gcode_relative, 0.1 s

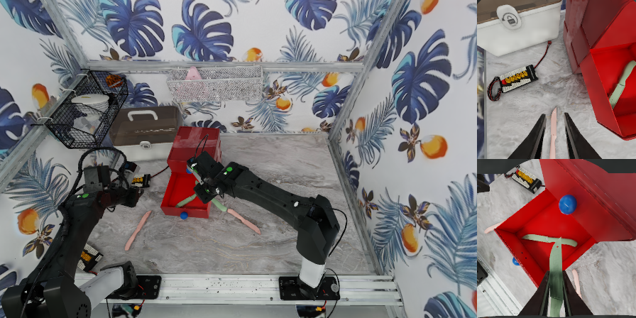R 279 60 198, 36 40 -84, 72 -70 -3, 18. L 290 312 167, 62 -17 -77, -27 -96 0, 29. Camera -120 -64 872, 63 0 -78, 0 -100 0

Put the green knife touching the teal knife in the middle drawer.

T1 G91 G1 X1.8 Y11.6 Z-1.3 A0.0 B0.0 C0.0 S0.0
T2 G91 G1 X0.0 Y0.0 Z0.0 A0.0 B0.0 C0.0 S30.4
